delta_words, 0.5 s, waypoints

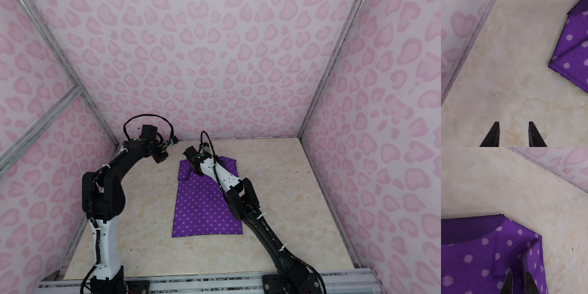R -20 777 602, 49 60 63, 80 -59 -7, 12. L -308 733 626, 11 84 53, 57 38 -72, 28. Camera 832, -1 74 67, 100 2 0

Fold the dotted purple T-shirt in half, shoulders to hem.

R right 3 down 4 away 1 tipaway 1 tipright 2 open 15 L right 15 up 2 near 3 tipnear 1 cw 7 tipright 4 open 1
